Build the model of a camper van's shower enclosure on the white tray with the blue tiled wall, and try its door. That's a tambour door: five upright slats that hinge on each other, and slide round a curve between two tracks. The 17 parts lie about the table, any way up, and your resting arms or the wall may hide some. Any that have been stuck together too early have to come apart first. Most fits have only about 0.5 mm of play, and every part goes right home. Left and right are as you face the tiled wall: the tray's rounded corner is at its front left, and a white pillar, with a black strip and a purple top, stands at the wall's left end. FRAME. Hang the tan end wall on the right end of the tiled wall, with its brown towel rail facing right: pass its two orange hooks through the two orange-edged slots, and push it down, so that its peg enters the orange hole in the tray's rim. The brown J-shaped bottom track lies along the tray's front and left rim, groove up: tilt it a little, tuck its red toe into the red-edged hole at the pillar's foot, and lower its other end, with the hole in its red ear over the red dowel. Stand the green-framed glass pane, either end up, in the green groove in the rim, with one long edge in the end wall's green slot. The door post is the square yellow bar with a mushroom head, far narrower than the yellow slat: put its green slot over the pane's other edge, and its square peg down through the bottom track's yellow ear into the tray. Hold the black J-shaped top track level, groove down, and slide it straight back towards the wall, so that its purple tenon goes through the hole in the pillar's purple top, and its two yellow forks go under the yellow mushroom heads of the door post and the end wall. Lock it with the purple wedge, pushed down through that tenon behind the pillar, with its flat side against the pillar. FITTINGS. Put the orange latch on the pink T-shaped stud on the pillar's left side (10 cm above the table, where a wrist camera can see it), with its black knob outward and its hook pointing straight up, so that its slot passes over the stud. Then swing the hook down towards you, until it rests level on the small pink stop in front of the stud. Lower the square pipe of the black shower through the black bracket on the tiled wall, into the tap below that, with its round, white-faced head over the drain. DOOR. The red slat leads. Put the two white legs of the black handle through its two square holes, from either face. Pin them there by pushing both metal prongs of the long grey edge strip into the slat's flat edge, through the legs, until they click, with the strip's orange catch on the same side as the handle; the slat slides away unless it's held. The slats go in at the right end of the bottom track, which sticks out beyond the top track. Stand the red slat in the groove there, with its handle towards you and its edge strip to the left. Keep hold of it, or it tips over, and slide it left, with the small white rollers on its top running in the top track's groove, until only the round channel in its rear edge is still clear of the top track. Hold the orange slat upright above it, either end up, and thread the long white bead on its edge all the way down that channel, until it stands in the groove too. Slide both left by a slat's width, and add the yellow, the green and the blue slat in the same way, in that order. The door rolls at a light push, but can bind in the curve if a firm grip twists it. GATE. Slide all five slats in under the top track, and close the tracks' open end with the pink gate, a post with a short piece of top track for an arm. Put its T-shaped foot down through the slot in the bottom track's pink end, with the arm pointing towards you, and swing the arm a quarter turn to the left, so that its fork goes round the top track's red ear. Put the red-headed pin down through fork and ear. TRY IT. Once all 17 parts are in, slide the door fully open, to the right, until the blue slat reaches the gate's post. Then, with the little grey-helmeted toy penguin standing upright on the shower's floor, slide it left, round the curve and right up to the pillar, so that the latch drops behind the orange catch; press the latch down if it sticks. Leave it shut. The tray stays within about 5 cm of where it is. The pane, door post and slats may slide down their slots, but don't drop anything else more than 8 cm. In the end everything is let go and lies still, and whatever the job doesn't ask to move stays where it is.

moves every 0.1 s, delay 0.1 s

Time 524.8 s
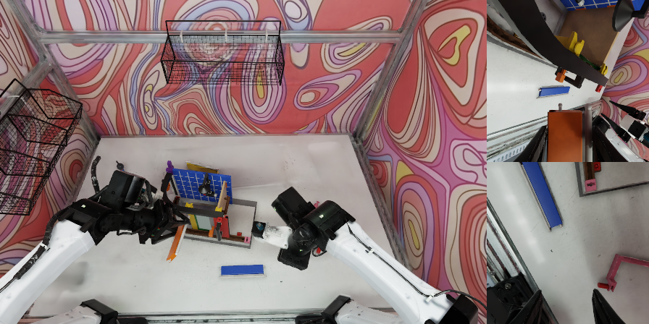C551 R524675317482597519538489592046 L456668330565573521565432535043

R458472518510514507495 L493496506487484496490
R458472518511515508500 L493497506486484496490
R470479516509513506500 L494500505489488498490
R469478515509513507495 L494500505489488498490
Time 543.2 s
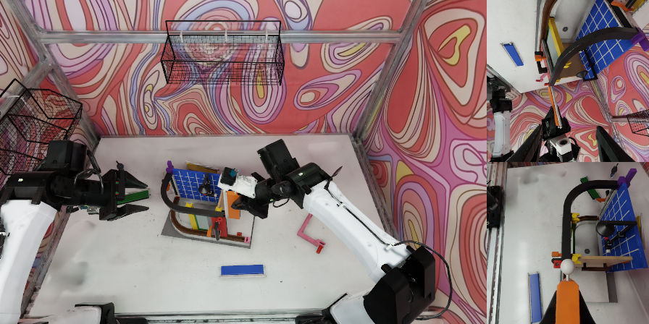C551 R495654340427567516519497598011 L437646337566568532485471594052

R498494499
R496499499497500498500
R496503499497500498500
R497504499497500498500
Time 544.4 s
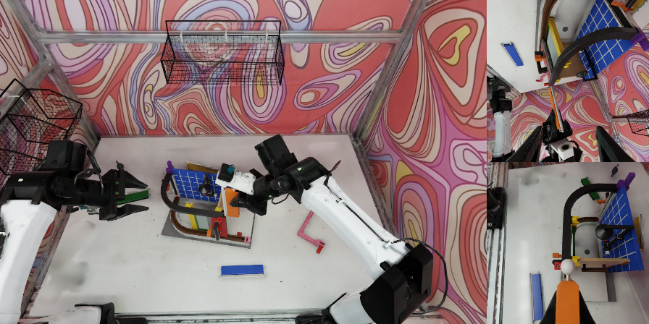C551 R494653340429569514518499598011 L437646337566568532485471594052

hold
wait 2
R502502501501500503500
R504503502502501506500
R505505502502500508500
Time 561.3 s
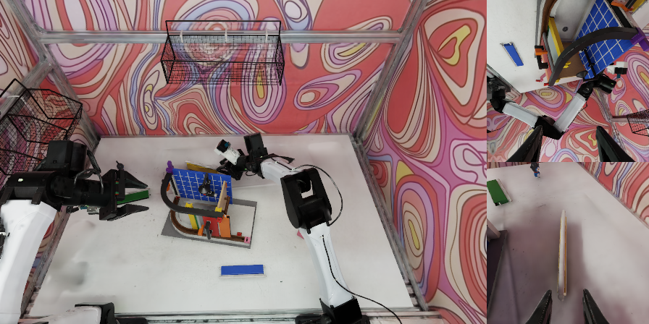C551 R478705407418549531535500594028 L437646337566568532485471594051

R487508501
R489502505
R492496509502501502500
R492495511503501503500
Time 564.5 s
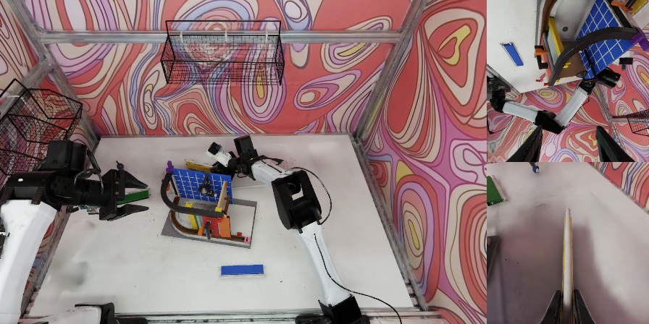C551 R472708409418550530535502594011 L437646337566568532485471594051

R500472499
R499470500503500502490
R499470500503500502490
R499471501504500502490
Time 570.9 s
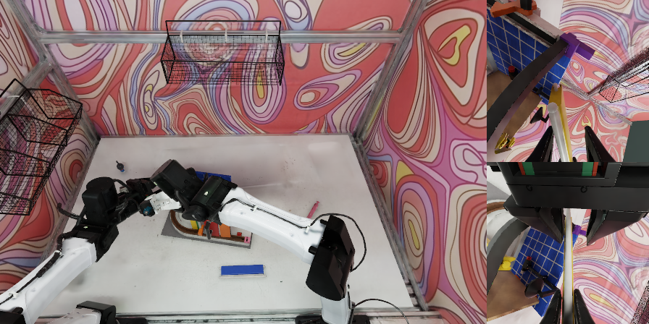C551 R459653351465560572472420553011 L443663360561527575478415548029

R516487495512517493490
R514488496514520493490
R514489499513518495490
R515489503510514496490
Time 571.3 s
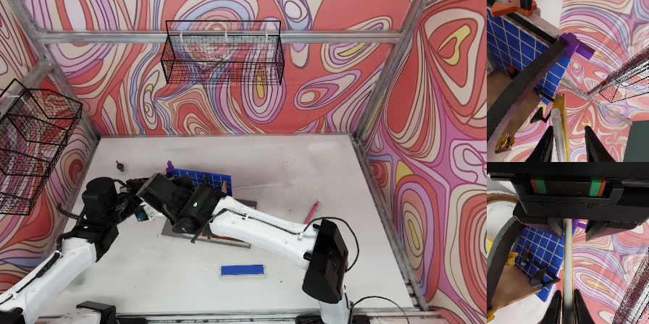C551 R458652348476554581474416548011 L443663360561527575478415548029

R517488505507510497490
R517488506505508497490
R515488506504507498490
R513487505504506498490
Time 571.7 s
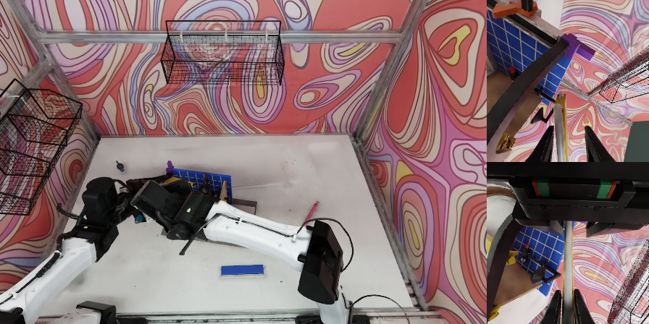C551 R459652348480553583475416547011 L443663360561527575478415548029

R510489504504505499490
R507493503503503499490
R505496502
R502498501
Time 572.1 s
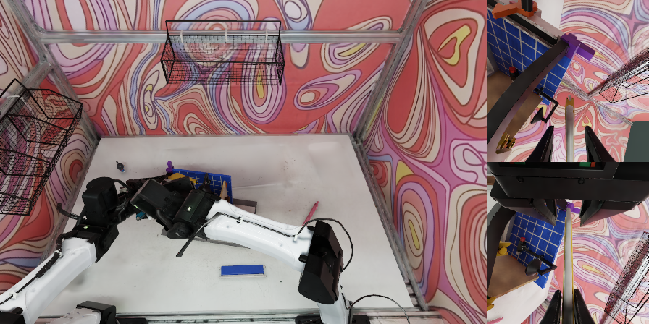C551 R461650349485550585475414546011 L443663360561527575478415548029

R501498500
hold
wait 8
L503502506500500499500
L505504511
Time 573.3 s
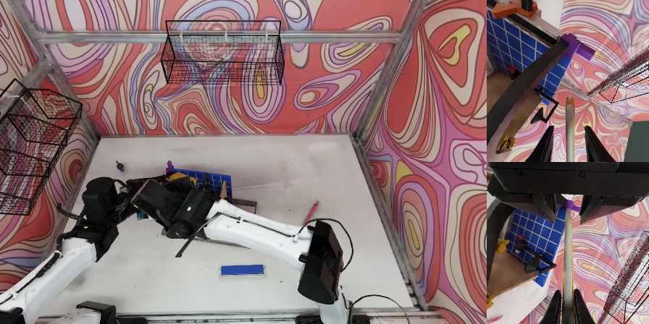C551 R462650349485550585475414545011 L443663360561527575478415548029

L506506514500501498500
L506505514
L507500512
L507497510
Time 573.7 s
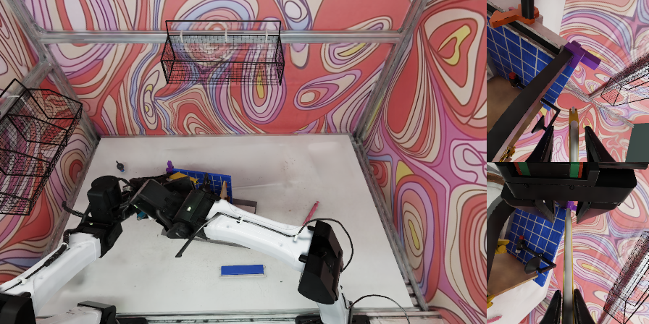C551 R461650349485550585475415545011 L444666363561527574479415549029

L507495510
L506496511
L506497512
L505498510
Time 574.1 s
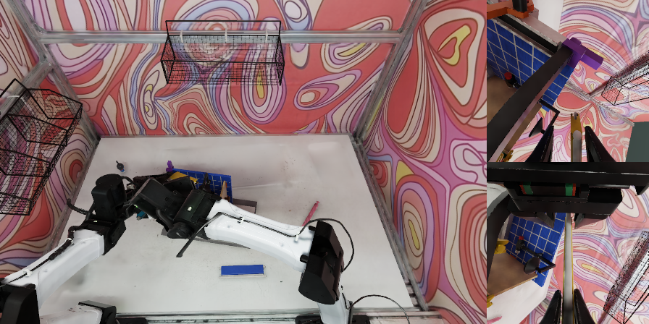C551 R461649348484550585476414545011 L446666365562526574479415548029

L503498508
L502497506
L501497505
L501498505
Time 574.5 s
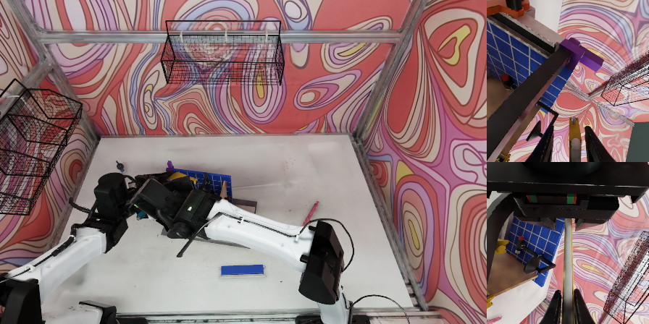C551 R461650348484550585475414545011 L446666366562526574478415547029

L501498505
L501499504
L501499502
hold
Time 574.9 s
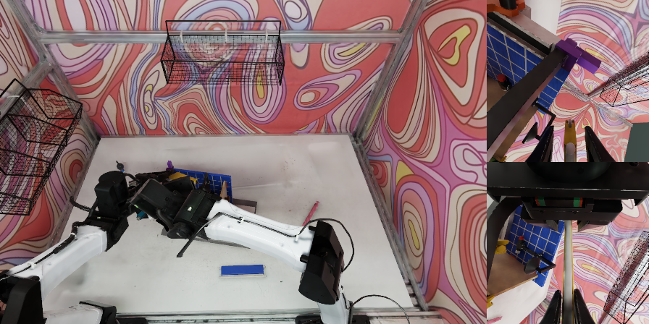C551 R461650348484550585475414545011 L447665367562526575477415548029

hold
L500500500500500500472
L500500500500500500472
L500500500500500500490
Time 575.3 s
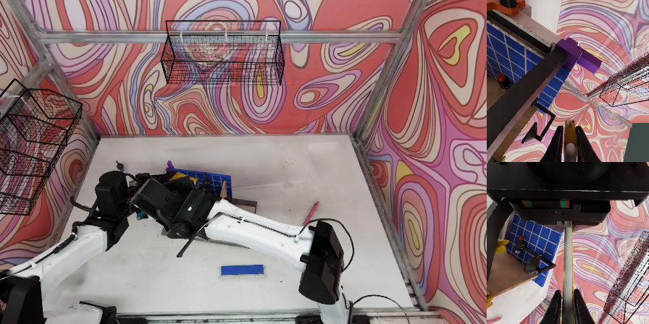C551 R461650348484550585475414545011 L447665367562526575477415548010

L500500500500500500491
L500500500500500500491
L500500500500500500491
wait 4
R500500500500500500518
R500501500500500500518
R500501500500500500515
hold
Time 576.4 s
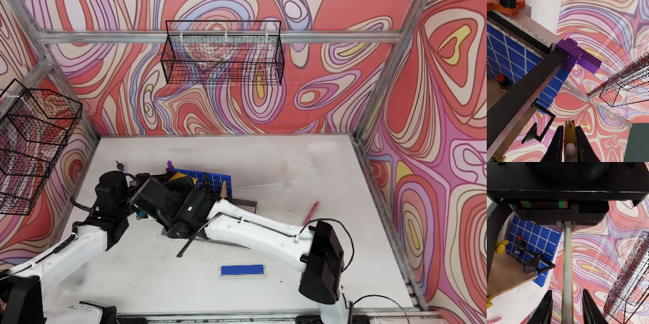C551 R461650349484550585476414545027 L447665367561526575477415548010

hold
hold
R500500501499496502500
R501500504497492505500
R499500505496486508500
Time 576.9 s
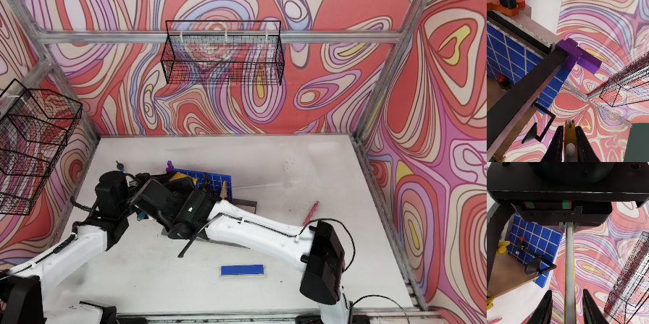C551 R462651348482551584475415546027 L447665367561526575477415548010

R495496506495482512500
R490496504495478514500
R484496503495476515500
R482498502495475515500
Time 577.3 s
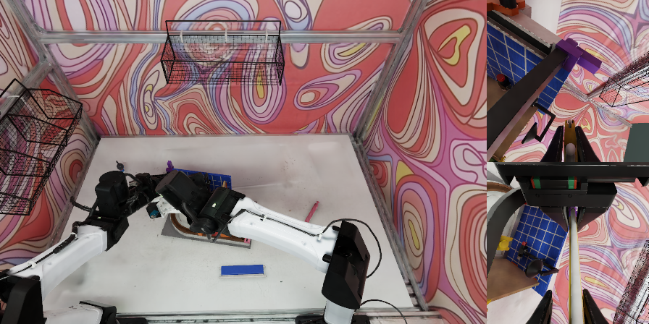C551 R466651351464553577477415547027 L447665367561526575477415548010

R480498501495474515500
R480497499495473516500
R481496498495473516500
R482495497495473516500
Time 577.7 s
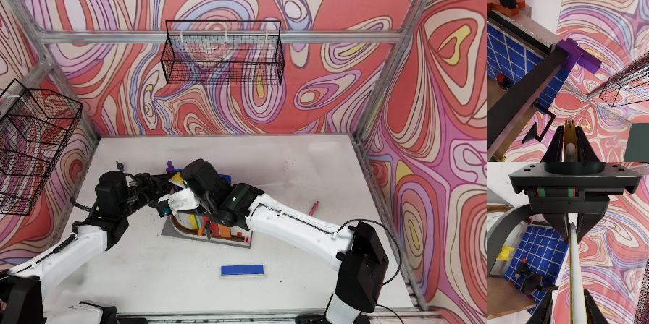C551 R465653353443552564478416549027 L447665367561526575477415548010

R482494496495473516500
R482494495495472516500
R483494494495472516500
R484495493495472516500
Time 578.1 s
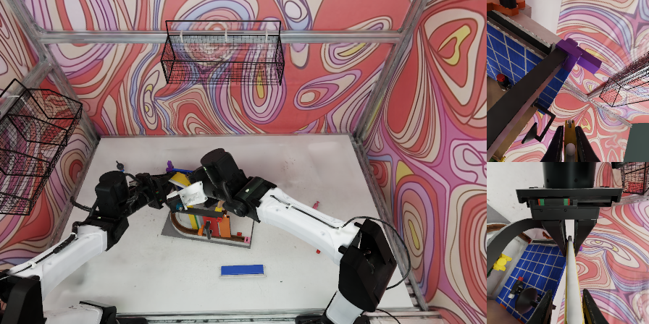C551 R465652356422545545480415549027 L447665367561526575477415548010

R485498492494472515500
R485503492493471514500
R485508494493471513500
R485509494493471514500
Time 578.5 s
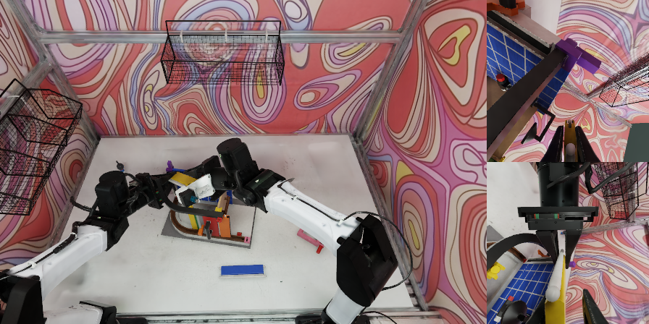C551 R464652357409535524480416550027 L447665367561526575477415548010

R487506494493472514500
R489501493495478511500
R491497493497485508500
R492494493499490505500
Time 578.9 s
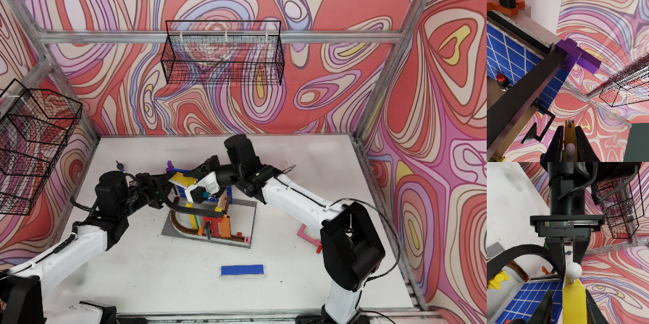C551 R463655357404528507479417551027 L447665367561526575477415548010

R493495496500493504500
R494498498500495502500
R494499500499496502500
R495502501499497501500
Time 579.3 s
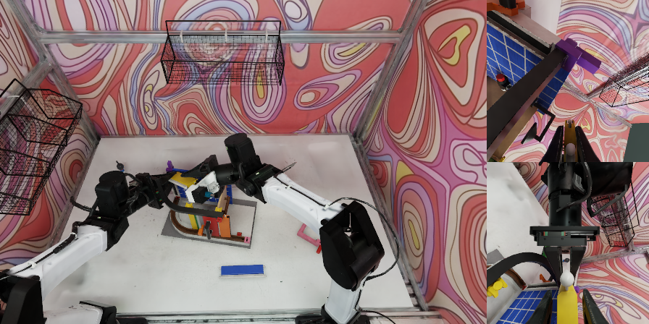C551 R462652356403525503480415549027 L447665367561526575477415548010

R497505501
R499505500
hold
hold
